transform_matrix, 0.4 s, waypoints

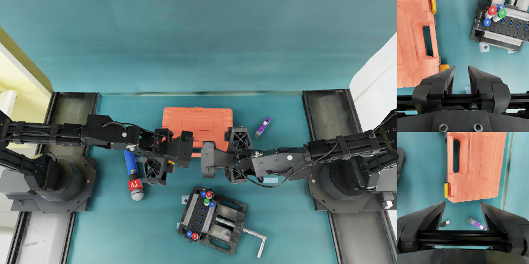R 64 -84 170, 48 25 -84, 87 -1 50, 59. L 21 79 164, 0 -33 -94, -99 11 -3, 22. Camera -202 -7 873, 42 1 -91, 0 -100 -2
right matrix: -0.121 0.866 0.485 0.064 0.968 -0.006 0.251 -0.084 0.220 0.499 -0.838 0.170; gripper: 0.059
left matrix: -0.113 -0.994 -0.004 0.021 -0.938 0.108 -0.330 0.079 0.328 -0.034 -0.944 0.164; gripper: 0.022

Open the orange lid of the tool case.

right matrix: -0.242 0.785 0.570 0.050 0.910 -0.021 0.415 -0.081 0.338 0.619 -0.709 0.200; gripper: 0.060
left matrix: -0.047 -0.999 0.021 0.077 -0.949 0.038 -0.312 0.048 0.310 -0.035 -0.950 0.113
